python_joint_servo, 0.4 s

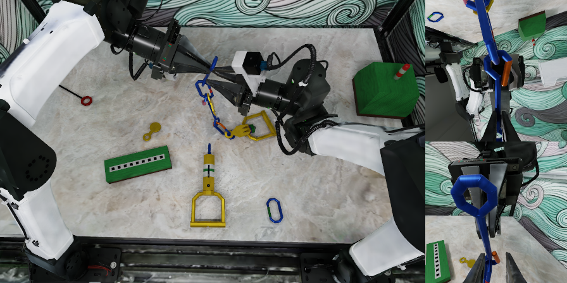R joints 24 100 48 56 -48 -9, 362 -7 237, 30 95 4, 93 -30 19, 23. L joints -20 116 113 -67 66 -98, 351 14 277, -19 -91 -37, 93 -29 23, 6. Camera -2 -18 698, 42 3 -91, 2 -100 -2
right.servo_j([0.426, 1.748, 0.831, 0.975, -0.836, -0.151])
right.gripper.move(0.023)
left.servo_j([-0.350, 2.029, 1.977, -1.170, 1.157, -1.705])
left.gripper.move(0.006)

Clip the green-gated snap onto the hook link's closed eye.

right.servo_j([0.371, 1.587, 0.736, 0.796, -0.872, -0.063])
right.gripper.move(0.021)
left.servo_j([-0.350, 2.029, 1.977, -1.172, 1.157, -1.717])
left.gripper.move(0.000)
